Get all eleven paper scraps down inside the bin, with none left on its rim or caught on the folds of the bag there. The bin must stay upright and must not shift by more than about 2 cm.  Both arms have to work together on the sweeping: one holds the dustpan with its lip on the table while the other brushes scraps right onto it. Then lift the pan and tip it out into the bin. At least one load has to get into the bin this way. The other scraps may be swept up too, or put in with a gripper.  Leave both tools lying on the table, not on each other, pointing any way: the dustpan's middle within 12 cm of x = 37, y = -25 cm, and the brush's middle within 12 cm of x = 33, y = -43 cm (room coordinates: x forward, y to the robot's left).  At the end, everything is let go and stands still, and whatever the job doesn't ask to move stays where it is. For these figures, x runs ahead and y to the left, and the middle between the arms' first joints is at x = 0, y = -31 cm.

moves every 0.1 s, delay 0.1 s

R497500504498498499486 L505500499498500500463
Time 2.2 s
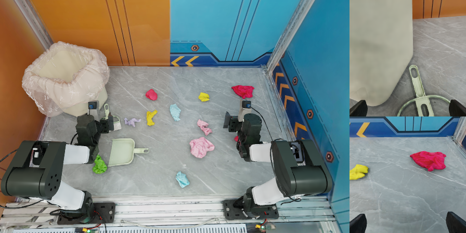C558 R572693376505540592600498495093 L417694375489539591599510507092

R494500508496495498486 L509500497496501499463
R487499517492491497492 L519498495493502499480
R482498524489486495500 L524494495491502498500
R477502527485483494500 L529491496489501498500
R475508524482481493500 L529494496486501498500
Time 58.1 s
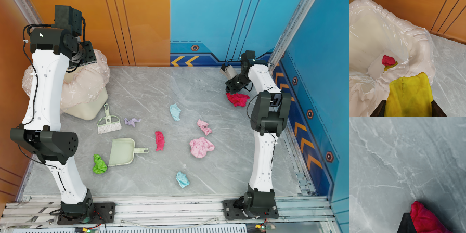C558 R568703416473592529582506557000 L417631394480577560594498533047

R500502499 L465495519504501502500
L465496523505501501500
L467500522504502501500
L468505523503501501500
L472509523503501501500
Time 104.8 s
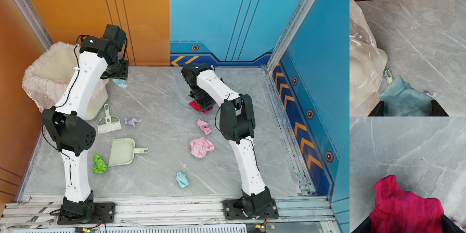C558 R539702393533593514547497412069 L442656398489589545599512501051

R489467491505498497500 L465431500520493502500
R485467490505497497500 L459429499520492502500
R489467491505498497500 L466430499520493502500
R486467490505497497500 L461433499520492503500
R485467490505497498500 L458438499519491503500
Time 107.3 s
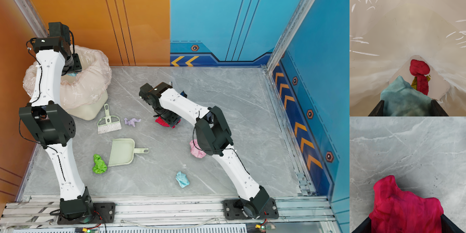C558 R499706377526593525568501427069 L389661408466584543590516541050

R502497500504500496500 L495451499514497505540
R503498500503500496500 L496452499514497505526
R504499500503500496500 L495451499514497505500
R503495501504500497500 L495451499514497505500
R503492501504500496500 L496453499513497505500
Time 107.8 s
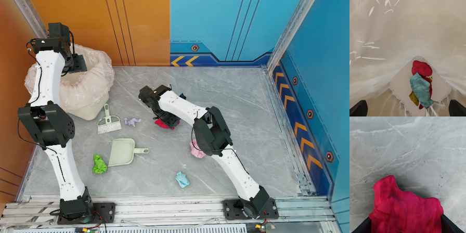C558 R498710377526593525568501427069 L388660408465583544589516542092

R502488502504500497500 L497456498512498504500
R502485502504500497500 L499465499510499503500
R502485502504500497500 L499477501507499502500
R502486502504500497500 L499490503504500501500
R502486502504500497500 L500501504
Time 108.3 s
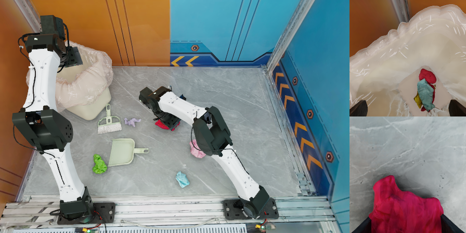C558 R498711376526593525568500427069 L388648407460576552588515546092

R503487502503501497500 L500506502
R503490501502501498500 L500506501
R503493501 L500507501
R503498499 L500507501
R502499499 L500506501
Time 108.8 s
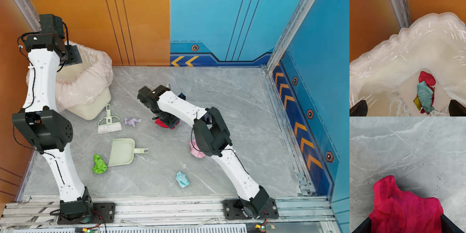C558 R499708377529592528568501427068 L387647408460575553588514546092

L500506500
L501507500
L500506500
L500506500
L501503501
R499498501 L501503501
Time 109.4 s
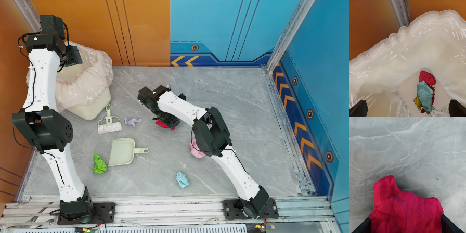C558 R499708377530592527568500427068 L387648407460575552588515546092

R498497501 L501502501
R498497501 L500502501
R498497501 L500502501
R498497501 L501502501
R498497501 L501502501
R498497501501500501507
R498497501
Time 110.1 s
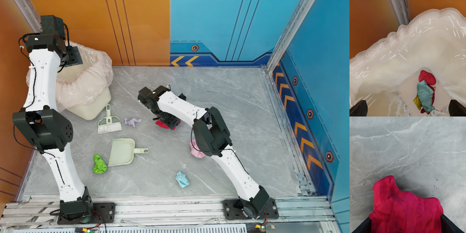C558 R499709377530592527568500427068 L387649408460576552588515546092

R499498501
hold
hold
hold
hold
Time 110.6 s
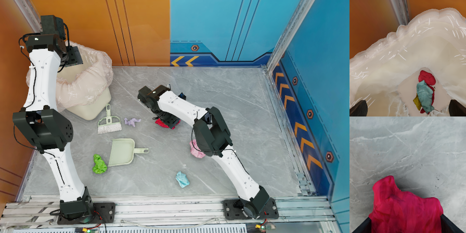C558 R499708377529592528568501427068 L388649408460576552588515546092

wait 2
R500507500499500500490 L501490497501502499500
R500512500 L503481495501505499500
R500514500 L511471491502510500500
R500515500 L520467488501514500500
R499514500 L523471485499514500500
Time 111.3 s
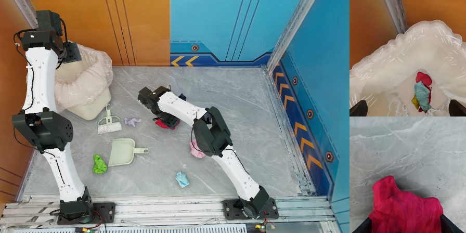C558 R499709377529592528568501427068 L389643408463574556589513543092

R499512500 L531470482500515500500
R500511499 L539477481499516501500
R500511499 L542487479497516501500
R501510498498500499525 L544487478497516501500
R500509498498500499525 L543486478498515501500
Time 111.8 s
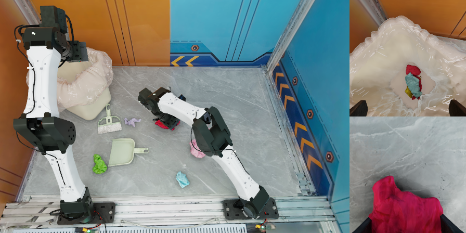C558 R498711377528592529568502427071 L402638404474577559596514524092

R501508498498500499517 L540487478499513501500
R501508498 L541492478498513501500
R501507498 L541495478498513501500
R500507498 L538495480499513501500
R501500498 L538498480499513501500
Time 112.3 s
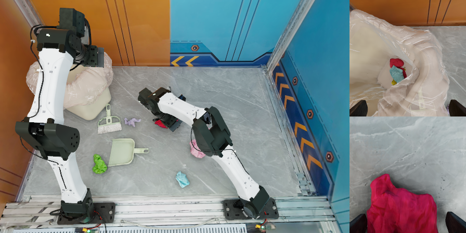C558 R498711377528592529568502427091 L420638398485579559599515505092

R501493498 L538499481500513501500
R500488498 L537499483500512500500
R504477499 L537501486501513499500
R509470499498502498500 L536505488501513499500
R513466498498502498500 L533508488501512499500
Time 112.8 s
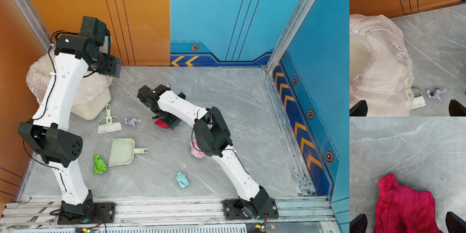C558 R498706378528592529568503427092 L436643393493583555598516488092

R524466501498505498500 L533509489501512499500
R537472502497508498500 L534510490502513498500
R542472504497510498500 L531511491502512498500
R544471506499511499500 L531513491502513497500
R544474505499511500500 L532513492502513497500
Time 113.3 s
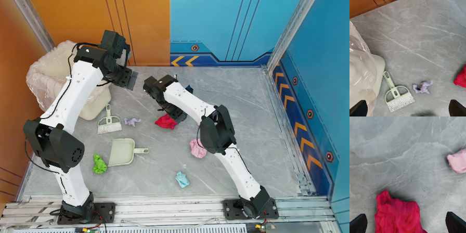C558 R507697380531592525562501422092 L450654388502587549595515471092

R541478504499511500500 L531513492502512497500
R542481504499511499500 L531514492502513496500
R543483504499511500500 L531516492501513496500
R542485503498510499500 L529516492501513496500
R543485503499510500500 L531516493501513496500
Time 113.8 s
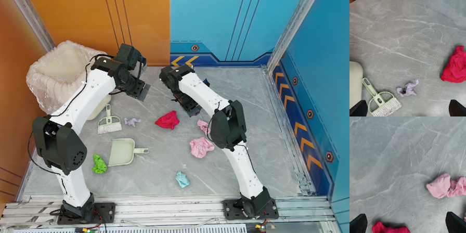C558 R523691384535591520550500414092 L462665385510589544589511456092

R543484504499511500500 L532521492500513496500
R542485503499510500500 L531523493500513497500
R542485504500510500500 L532529493499513497500
R542485503500510500500 L532533493498513498500
R541485502500510500500 L531536493497513498500
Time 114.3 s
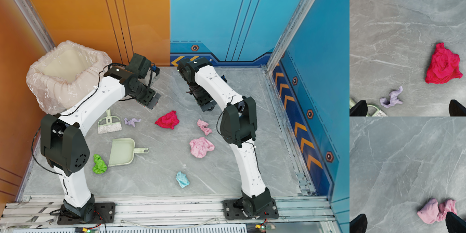C558 R539688387538591515537500407092 L474674381519589540582508443092

R542485501500510500500 L531537492497513498500
R543486501500510500500 L531537492497513497500
R541485501500509500500 L530534492497512497500
R539486501500508500500 L528533492497512497500
R533486500500507500500 L524529492498511498500
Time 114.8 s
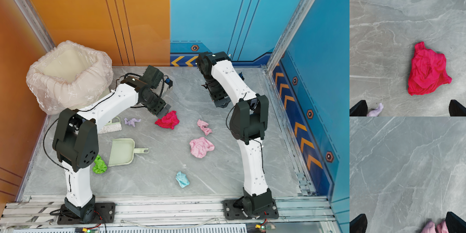C558 R555686390539591509524500403092 L485687378526591532572504431092

R527486501501505500500 L520526492498510498500
R522486501501504500500 L517522493498508498500
R518488500 L514519494498507498500
R513489499500502500500 L509514494499505498500
R511490499 L507513494499504499500
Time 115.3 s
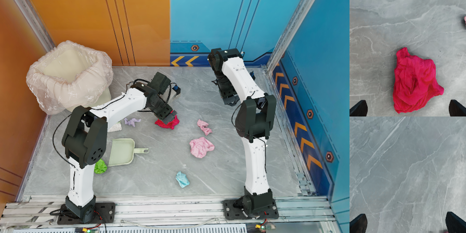C558 R565684391540591507515501401092 L492695377530591528566502425092

R510490499500501500500 L506512494498504499500
R511493499 L507513494498504499500
R513495498 L507514494498504499500
R513495498499501500500 L507513494498504499500
R512494499 L507512494498504499500
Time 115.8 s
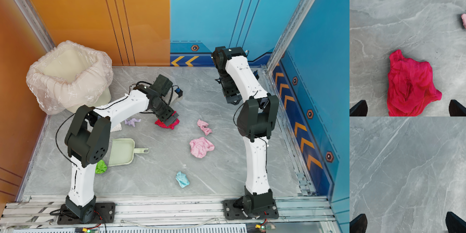C558 R568682391540591507513502401092 L494698376531591527563501423092

R508494499 L505510494498504499500
R505494498 L503509495499503499500
R503495498 L502506495
R503496498 L501506495
R503495498 L501506495
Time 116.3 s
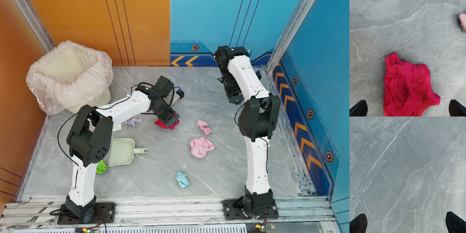C558 R570682392540591506511502401092 L495699376532591526562501421092

R503495498 L500505495
R503496498 L501504496
R502496499 L501502497
R501496500
R500496500
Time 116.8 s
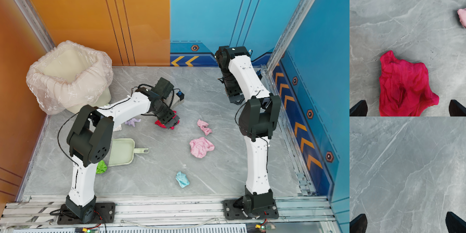C558 R571682391540591505513500401092 L496701375532591525561500421092

R500497500
hold
hold
L502500504500497500500
L504500508499494500500
L507507511500491500500
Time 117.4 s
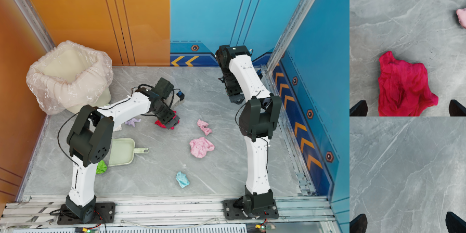C558 R571681391540592506513501401092 L496701375533591524561500420092

L508513515500489501500
L505520512500490501500
L502519512501492501500
L500515511502494501500
L499512509502495501500
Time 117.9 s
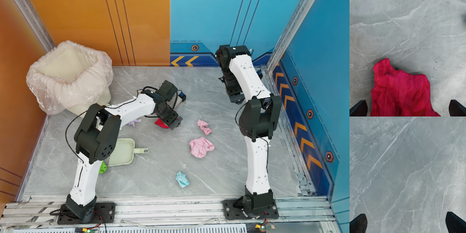C558 R571681391540592506513501401092 L499706377532592525565498424092

L497513507501495501500
L496516504500496502500
L496516504500496502500
L496516504500496502500
L496516504500496502500
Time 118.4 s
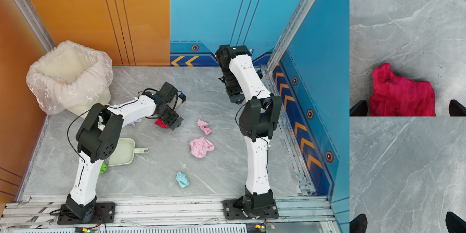C558 R571681391540592506513501401092 L499709378532591526566498425092

L496513504500496502500
L496510504500496502500
L496508504501496502500
L496507504501497502500
L495507503500497502500
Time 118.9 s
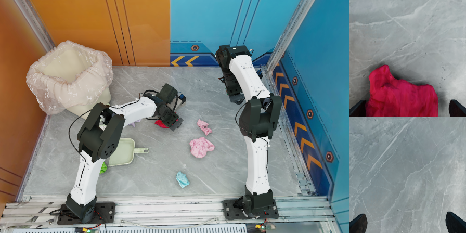C558 R571681391540592506513501401092 L499711378532591526566498425092

L496505503500497502500
L497504502
L498503501
L498502500
L499502500
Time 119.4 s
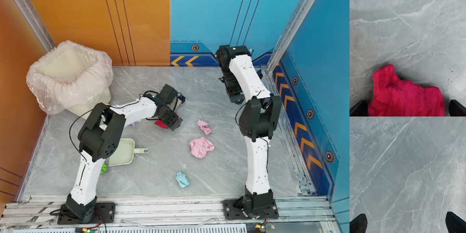C558 R571681391540592506513501401092 L499712379530591528568500427092

L499502499
L499502499
L499502499
L499502499
L499502499
L499502499
L499502499
hold
L500502499499500501495
L500502499499500501495
L499502499499500501494
L498502498499500500494
L499502498499500500494
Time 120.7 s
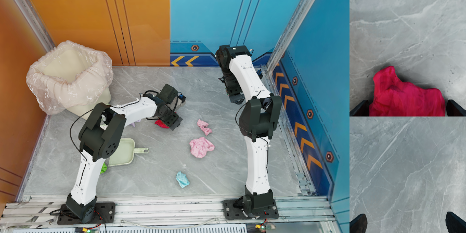C558 R571681391540592506513501401092 L499712379530591528569500427085

L499502498499500500494
L499502497499501501494
L499502497499501500494
L499502497499501501494
L499502498499500500494
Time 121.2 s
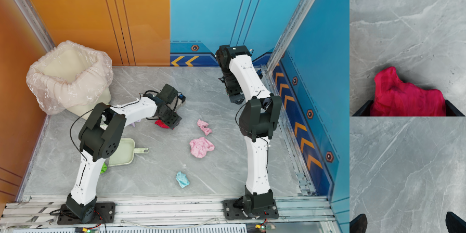C558 R571681391540592506513501401092 L499712379530591528569500427075

L499502497499500500494
L499502498499500500494
L499502497499501501494
L499502497499501501494
L499502497499500501495
